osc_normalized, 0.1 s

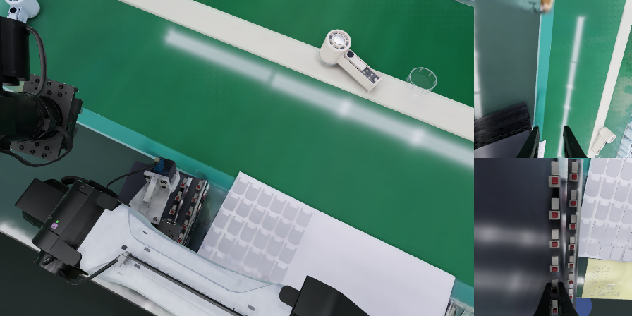R 189 99 116, 17 -11 -98, -26 -96 7, 8. L 348 237 204, 45 1 -89, 87 -24 44, 27. Camera 98 -30 699, 37 2 -93, 5 -100 0

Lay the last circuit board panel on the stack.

[0.011, -0.024, -0.006, 0.009, -0.007, -0.003, 1.00, 0.000, 0.000, 0.000, 0.000, 0.000, 0.000, 0.43]
